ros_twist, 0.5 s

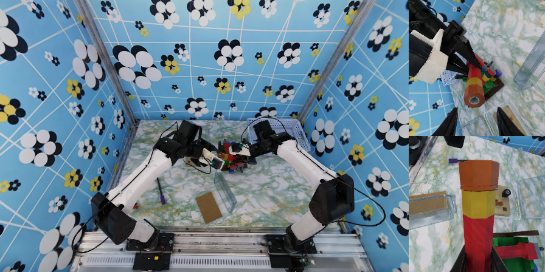R 308 -64 211, 3 75 -66, 97 13 19, 26. L 278 27 283, 23 -73 -64, -63 39 -67, 43. Camera -124 65 896, 64 1 -77, 1 -100 0

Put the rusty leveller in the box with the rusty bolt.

right_twist: {linear: {x: 0.000, y: 0.000, z: 0.000}, angular: {x: 0.00, y: 0.00, z: 0.00}}
right_gripper: {position: 0.000}
left_twist: {linear: {x: 0.007, y: -0.021, z: -0.017}, angular: {x: -0.02, y: 0.05, z: 0.06}}
left_gripper: {position: 0.043}
